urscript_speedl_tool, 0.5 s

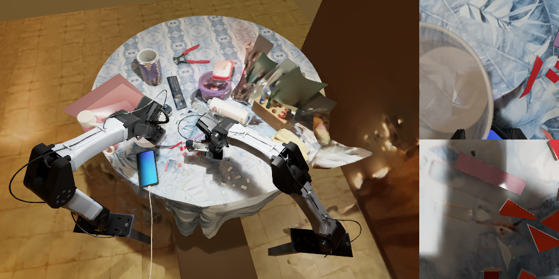R 8 901 412, -21 98 2, 5 -1 100, 12. L -203 804 467, 12 91 41, 80 16 -58, 37. Camera 924, 1 88 48, 100 -1 0

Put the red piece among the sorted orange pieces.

speedl(in_tool([-0.001, 0.000, 0.005, 0.00, 0.00, -0.01]), a=5) # right
rq_move(255) # right
speedl(in_tool([0.000, 0.000, 0.000, 0.00, 0.00, 0.00]), a=5) # left
rq_move(155) # left
